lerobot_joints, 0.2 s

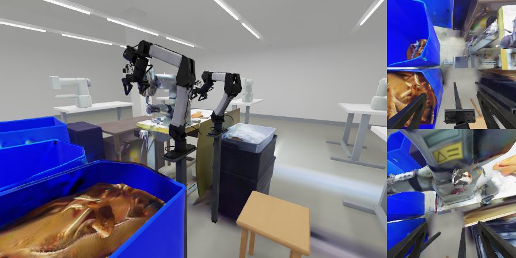R joints -31 51 57 -54 -22 -6, 245 -298 244, 72 1 -70, -19 -96 -21, 92. L joints 13 77 100 -83 7 11, 283 276 320, 48 0 -88, 0 -100 0, 92. Camera -524 910 369, 53 -81 -26, -84 -55 0
{"right_j1.pos": -31.1, "right_j2.pos": 50.9, "right_j3.pos": 56.8, "right_j4.pos": -54.2, "right_j5.pos": -21.6, "right_j6.pos": -6.0, "right_grip.pos": 100, "left_j1.pos": 12.5, "left_j2.pos": 77.4, "left_j3.pos": 99.8, "left_j4.pos": -83.3, "left_j5.pos": 6.7, "left_j6.pos": 11.2, "left_grip.pos": 100}

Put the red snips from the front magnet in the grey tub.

{"right_j1.pos": -37.6, "right_j2.pos": 43.8, "right_j3.pos": 43.4, "right_j4.pos": -35.5, "right_j5.pos": -32.5, "right_j6.pos": 2.2, "right_grip.pos": 90, "left_j1.pos": 12.5, "left_j2.pos": 77.4, "left_j3.pos": 99.8, "left_j4.pos": -83.3, "left_j5.pos": 6.7, "left_j6.pos": 11.2, "left_grip.pos": 100}
